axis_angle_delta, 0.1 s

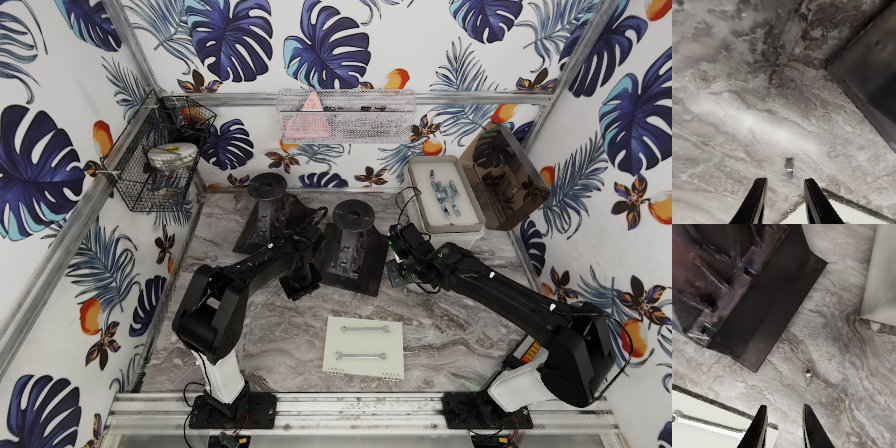R 305 -108 154, 49 10 -87, 28 -96 5, 25. L 284 150 59, 2 -4 -100, 49 -87 5, 25. Camera -131 64 893, 63 0 -78, 0 -100 1

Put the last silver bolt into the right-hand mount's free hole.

right position: 1.0 -6.7 0.4; rotation: -0.15 0.91 -0.38 7.8; gripper: 3.0
left position: -1.8 -1.2 -0.9; rotation: 0.00 0.90 0.44 7.2; gripper: 2.5
